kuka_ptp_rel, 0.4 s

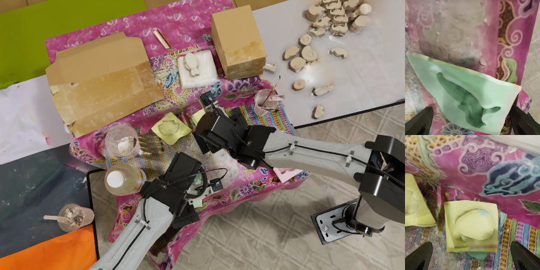R joints 45 109 67 -17 21 28, 356 -45 55, 59 10 -80, 20 -98 3, 92. L joints -46 98 55 -42 3 44, 197 100 20, 1 -10 -99, -100 0 -1, 91. Camera 144 60 843, 24 -8 -97, -32 -95 0

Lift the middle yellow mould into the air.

R: GRIP(92.2)
L: PTP_REL {A1 1.15, A2 -5.73, A3 4.94, A4 -10.23, A5 0.89, A6 0.66}
L: GRIP(92.2)
